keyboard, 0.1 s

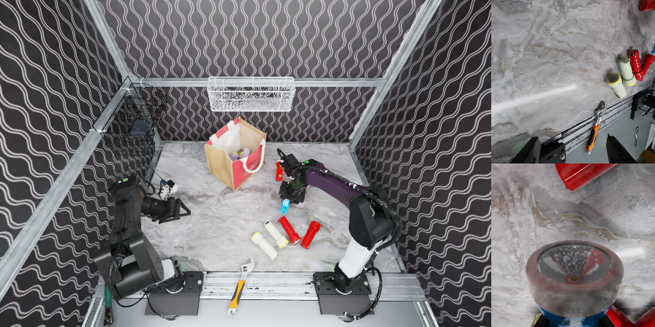R 177 791 432, -14 99 5, 94 15 -30, 34. L -237 713 329, 60 79 13, 80 -60 0, 59. Camera 891, 0 78 63, 100 0 0

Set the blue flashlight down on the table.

R> a10 r3 s4 q1 j4 x34
